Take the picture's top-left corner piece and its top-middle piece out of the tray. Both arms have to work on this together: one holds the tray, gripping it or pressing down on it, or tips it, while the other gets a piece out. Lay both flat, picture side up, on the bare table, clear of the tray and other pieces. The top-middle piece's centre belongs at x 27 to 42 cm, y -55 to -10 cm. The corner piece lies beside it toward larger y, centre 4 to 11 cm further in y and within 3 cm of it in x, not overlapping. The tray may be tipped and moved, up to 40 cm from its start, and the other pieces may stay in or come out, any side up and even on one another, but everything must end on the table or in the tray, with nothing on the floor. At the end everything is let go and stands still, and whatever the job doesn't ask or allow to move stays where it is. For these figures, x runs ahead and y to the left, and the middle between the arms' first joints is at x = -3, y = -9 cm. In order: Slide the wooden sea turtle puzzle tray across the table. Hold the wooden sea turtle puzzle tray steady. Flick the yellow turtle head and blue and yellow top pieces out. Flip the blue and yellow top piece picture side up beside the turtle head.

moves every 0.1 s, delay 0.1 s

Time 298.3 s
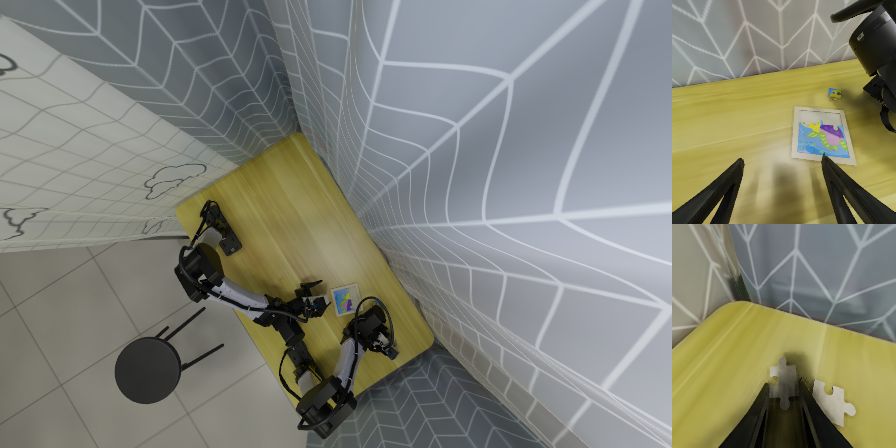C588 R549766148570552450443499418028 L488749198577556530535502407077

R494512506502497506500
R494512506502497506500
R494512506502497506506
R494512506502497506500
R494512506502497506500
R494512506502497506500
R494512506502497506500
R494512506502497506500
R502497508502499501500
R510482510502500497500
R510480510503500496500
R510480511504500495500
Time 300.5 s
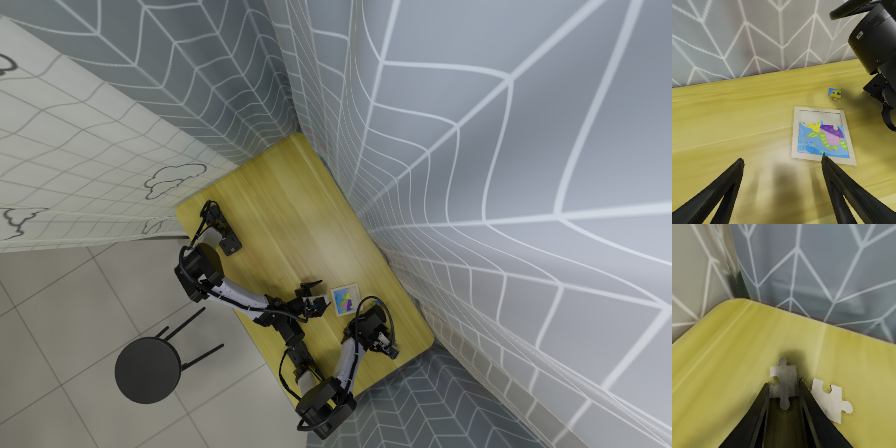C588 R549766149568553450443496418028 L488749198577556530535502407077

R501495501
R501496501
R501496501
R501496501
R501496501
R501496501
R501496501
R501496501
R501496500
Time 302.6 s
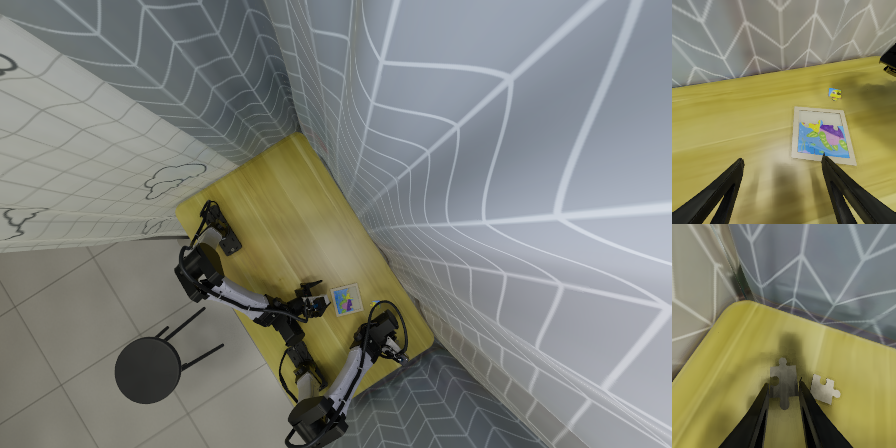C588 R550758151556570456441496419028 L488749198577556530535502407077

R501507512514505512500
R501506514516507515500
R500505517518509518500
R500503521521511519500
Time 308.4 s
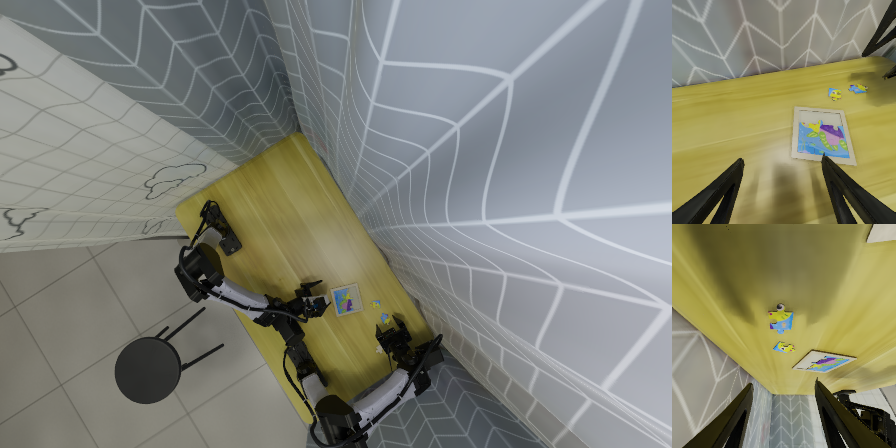C588 R542750173478591534415500447060 L488749198577556530535502407077

R485485490473503486500
R489489488480504490500
R496493488488504493500
R498496489493504496500
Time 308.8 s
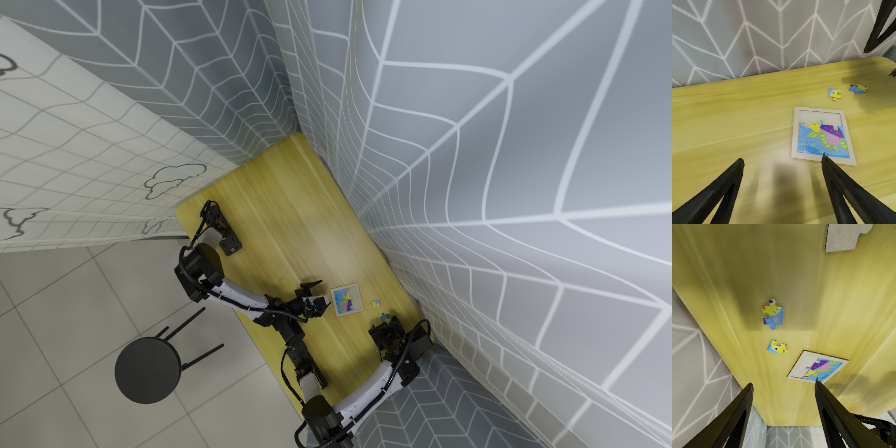C588 R538746174489598514415498447060 L488749198577556530535502407077

R497496491496502498500
R496496492497501498500
R496495494
R496496495
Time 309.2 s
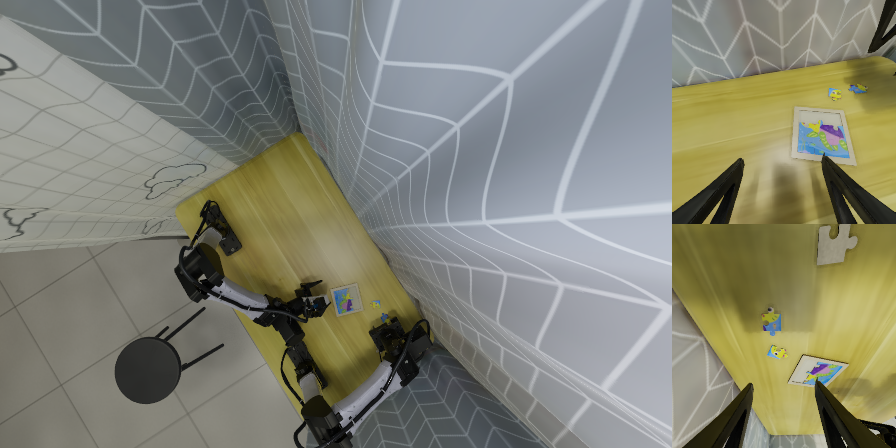C588 R539746172491599511414498449060 L488749198577556530535502407077

R497499496
R497501498
R498502499
hold
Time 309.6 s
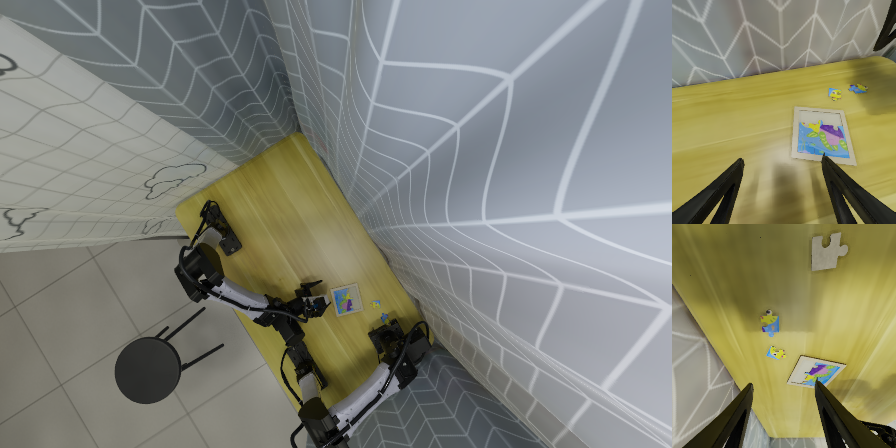C588 R538745171493599510414499449060 L488749198577556530535502407077

hold
hold
hold
hold
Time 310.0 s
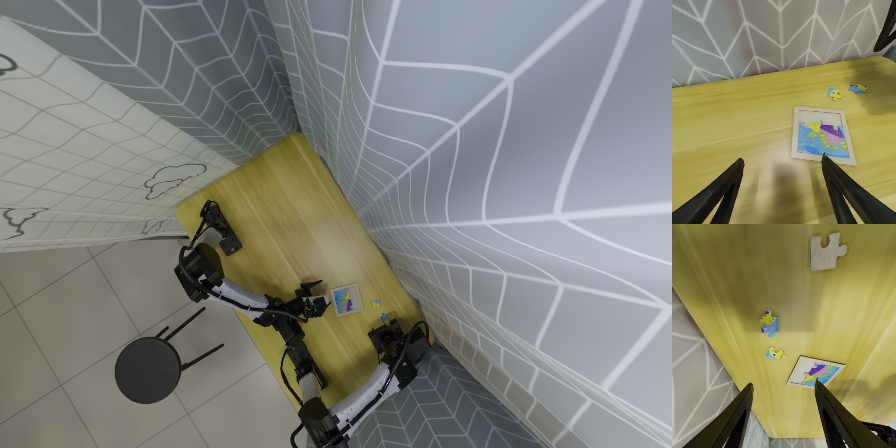C588 R538745171492599510414498449060 L488749198577556530535502407077

hold
hold
hold
hold
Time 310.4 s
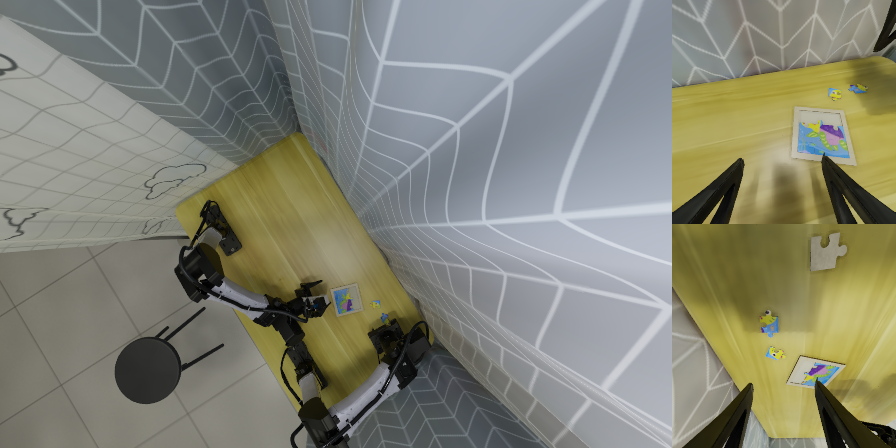C588 R538745171492599510414498449060 L488749198577556530535502407077

hold
hold
hold
hold
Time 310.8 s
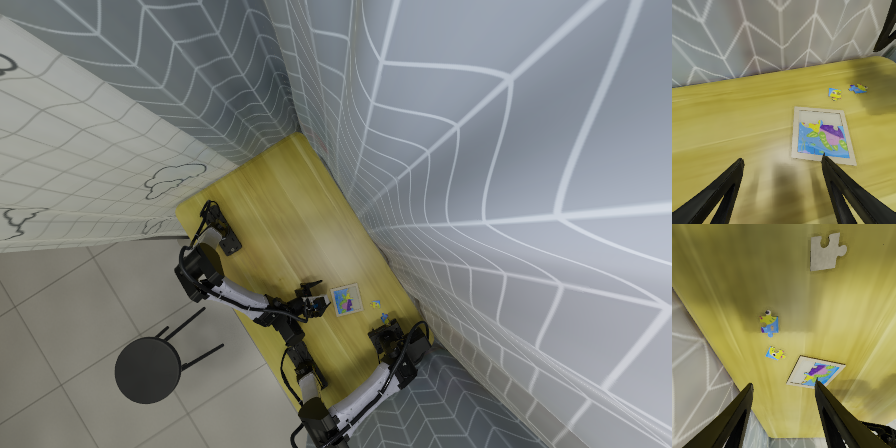C588 R538745171492599510414498449060 L488749198577556530535502407077

done
